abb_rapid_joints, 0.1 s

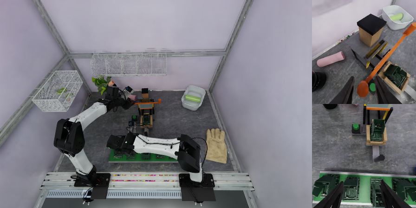R joints 75 107 90 -59 37 67, 197 57 162, 64 4 -77, 7 -100 1, 64. L joints -17 103 80 -18 20 18, 468 107 184, 59 -52 -62, -68 -73 -2, 40. Camera -128 -87 884, 63 2 -77, 1 -100 -2
T_ROB_R: MoveAbsJ [75.4,107.4,90.1,-58.9,37.3,66.8], vmax, fine, tool0;
T_ROB_R: g_MoveTo 63.8;
T_ROB_L: MoveAbsJ [-17.1,102.8,80.2,-17.9,19.9,17.6], vmax, fine, tool0;
T_ROB_L: g_MoveTo 40.4;

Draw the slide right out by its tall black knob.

T_ROB_R: MoveAbsJ [80.2,115.9,99.4,-67.4,33.8,77.4], vmax, fine, tool0;
T_ROB_R: g_MoveTo 63.6;
T_ROB_L: MoveAbsJ [-17.6,105.9,79.3,-17.9,18.3,18.0], vmax, fine, tool0;
T_ROB_L: g_MoveTo 41.6;
